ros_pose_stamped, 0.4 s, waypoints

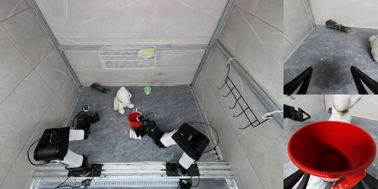R 279 -24 67, 62 66 -43, 70 -71 -8, 89. L 375 352 70, 88 17 -45, 19 -98 0, 94. Camera -122 -55 891, 65 0 -76, 0 -100 -1
right_pose: {position: {x: 0.2788, y: -0.0242, z: 0.0673}, orientation: {x: -0.791, y: -0.299, z: -0.480, w: 0.234}}
right_gripper: {position: 0.0894}
left_pose: {position: {x: 0.3748, y: 0.3519, z: 0.0704}, orientation: {x: -0.849, y: -0.080, z: -0.520, w: 0.049}}
left_gripper: {position: 0.0938}

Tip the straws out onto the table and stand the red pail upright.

right_pose: {position: {x: 0.2894, y: -0.0298, z: 0.0302}, orientation: {x: -0.779, y: -0.316, z: -0.501, w: 0.205}}
right_gripper: {position: 0.0487}
